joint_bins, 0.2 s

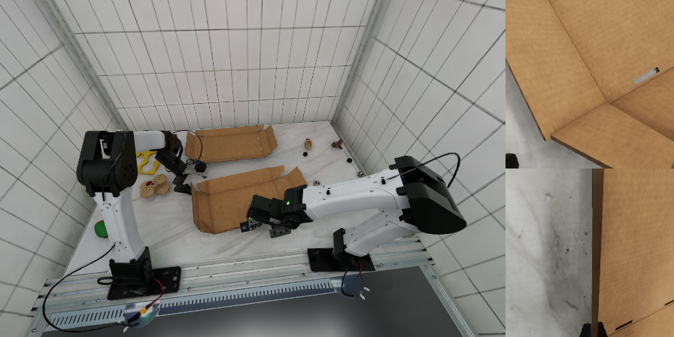R joints 76 76 40 -41 24 -31, 144 -102 45, 45 5 -89, 88 14 45, 2. L joints -7 119 82 -63 36 106, 330 163 37, -21 -56 -80, -94 35 1, 91. Camera -164 -1 675, 66 -7 -75, -11 -99 0

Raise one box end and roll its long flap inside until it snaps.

122 131 133 124 120 123 0 115 135 148 112 111 131 253
